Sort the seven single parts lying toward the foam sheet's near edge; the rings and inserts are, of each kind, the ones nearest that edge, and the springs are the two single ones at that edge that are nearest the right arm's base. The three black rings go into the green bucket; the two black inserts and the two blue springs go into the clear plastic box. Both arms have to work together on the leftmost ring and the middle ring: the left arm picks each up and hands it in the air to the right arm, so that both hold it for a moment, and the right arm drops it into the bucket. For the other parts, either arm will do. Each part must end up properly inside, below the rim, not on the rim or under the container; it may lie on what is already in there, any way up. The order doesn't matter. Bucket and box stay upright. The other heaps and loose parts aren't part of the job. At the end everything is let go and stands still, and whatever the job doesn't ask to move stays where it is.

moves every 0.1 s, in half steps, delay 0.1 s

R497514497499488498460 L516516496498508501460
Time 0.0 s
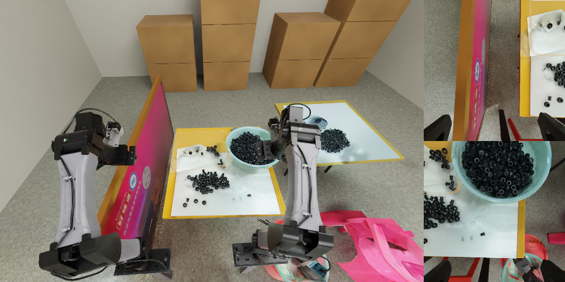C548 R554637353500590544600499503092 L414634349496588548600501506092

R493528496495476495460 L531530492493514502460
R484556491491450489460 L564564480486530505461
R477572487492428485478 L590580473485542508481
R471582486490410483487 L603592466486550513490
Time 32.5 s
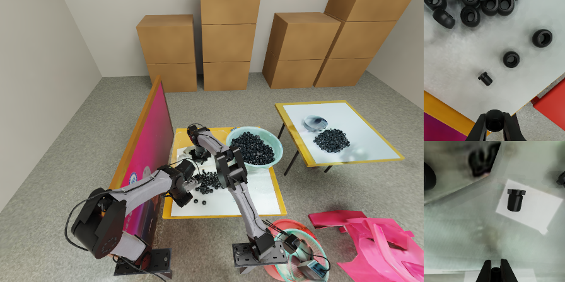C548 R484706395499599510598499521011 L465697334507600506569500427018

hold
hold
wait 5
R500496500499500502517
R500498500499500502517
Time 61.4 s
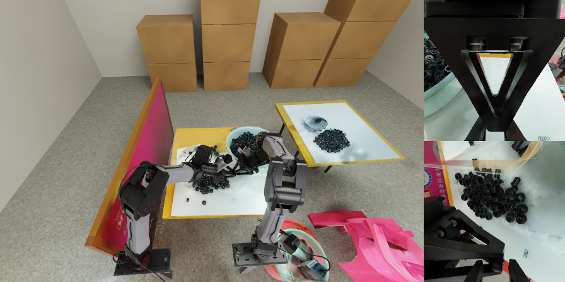C548 R525681361435576495576565502028 L525682361591540505506498400019

R501496502
R501496502
hold
hold
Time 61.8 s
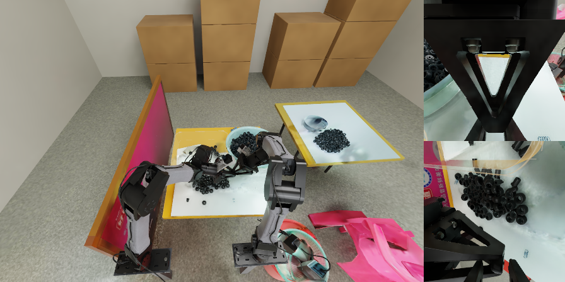C548 R525680361435576494576565502028 L525682361591540505507498400019

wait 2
R502502501500500500495
R502502501500500500495
R502502501500500500491
R502502501500500500491
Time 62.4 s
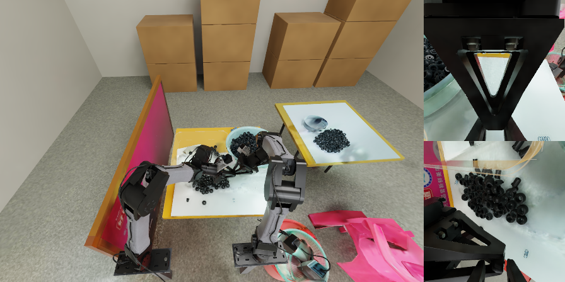C548 R525680361435576494576565502022 L525682361591540505507498400019

R502502501500500500491
R502500501500500500492
R500500500502502501494
R498498499501502502495
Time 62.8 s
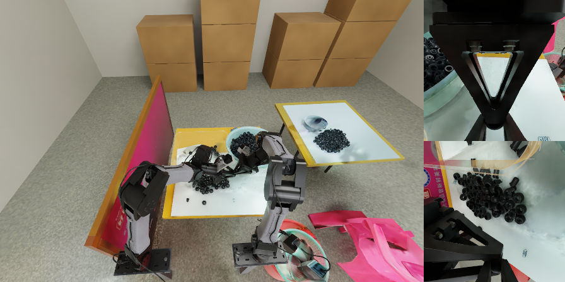C548 R525681361436577494577564502012 L525682361591540505507498400019

R498498499501502502495
R498498499502500501495
R498498499502500501506
hold
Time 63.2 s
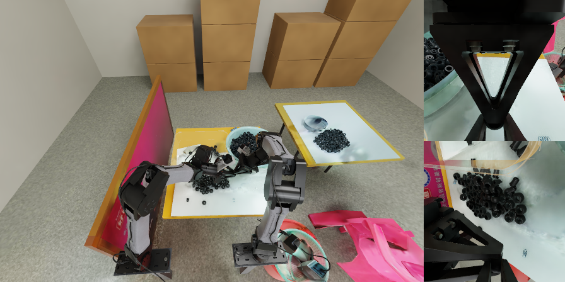C548 R525681361436577494577564502011 L525682361591540505507498400019

hold
hold
L500498500502500501514
L500498500502500501512
